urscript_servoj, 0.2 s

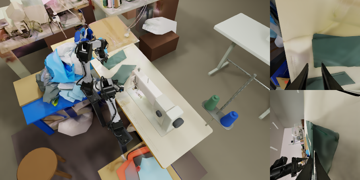R joints 72 119 45 44 44 110, 254 167 40, 86 38 -35, -32 -16 -93, 3. L joints 36 107 75 -57 2 -60, 279 417 51, 3 -1 -100, 99 10 3, 30. Camera -165 -623 1197, 35 44 -83, 78 -62 0
servoj([1.2480, 2.0745, 0.7912, 0.7671, 0.7651, 1.9207]) # right
rq_move(246) # right
servoj([0.6241, 1.8741, 1.3135, -0.9977, 0.0303, -1.0403]) # left
rq_move(172) # left

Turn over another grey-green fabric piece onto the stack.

rq_move(255) # right
servoj([0.6237, 1.9193, 1.3009, -0.9716, 0.0123, -1.0317]) # left
rq_move(173) # left
